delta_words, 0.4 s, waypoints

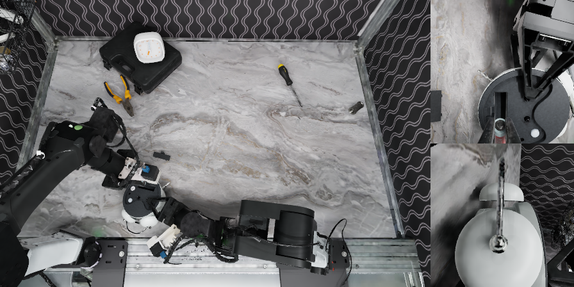R -157 802 130, -84 30 44, -29 -95 11, 53. L -190 745 183, 47 86 -18, -26 -6 -96, 13. Camera 852, 1 93 37, 100 -1 0

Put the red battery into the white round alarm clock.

R right 0 close 40 L right 14 up 5 near 1 tipaway 1 tipright 3 close 13
